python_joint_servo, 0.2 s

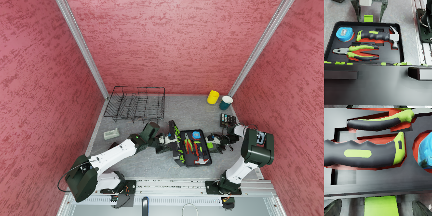R joints -18 101 52 -55 -38 -114, 247 -278 27, -1 63 -77, 100 1 0, 85. L joints -43 73 46 -18 32 27, 190 5 160, 7 -79 -61, -99 -11 3, 40. Camera -113 58 898, 62 0 -78, 1 -100 1
right.servo_j([-0.312, 1.768, 0.913, -0.962, -0.656, -1.983])
right.gripper.move(0.085)
left.servo_j([-0.754, 1.272, 0.811, -0.320, 0.559, 0.466])
left.gripper.move(0.040)

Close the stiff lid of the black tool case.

right.servo_j([-0.313, 1.766, 0.913, -0.963, -0.660, -1.982])
right.gripper.move(0.086)
left.servo_j([-0.844, 1.380, 0.968, -0.260, 0.505, 0.382])
